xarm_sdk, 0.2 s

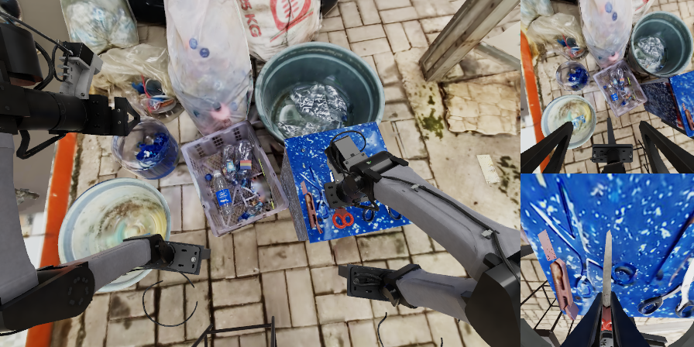R 211 -165 37, 0 1 -100, 31 -95 -1, 12. L 273 353 297, 46 -2 -89, 2 -100 3, 92. Camera 55 0 713, 29 9 -95, 12 -99 -6
right.set_servo_cartesian([210.7, -164.9, 37.3, -179.3, -0.1, 18.3])
right.set_gripper_position(113)
left.set_servo_cartesian([273.0, 353.2, 297.1, 178.1, -27.5, 1.8])
left.set_gripper_position(850)

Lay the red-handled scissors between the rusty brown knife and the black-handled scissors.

right.set_servo_cartesian([214.8, -165.3, 18.4, -180.2, -0.5, 18.1])
right.set_gripper_position(0)
left.set_servo_cartesian([273.0, 353.1, 297.2, 178.1, -27.5, 1.8])
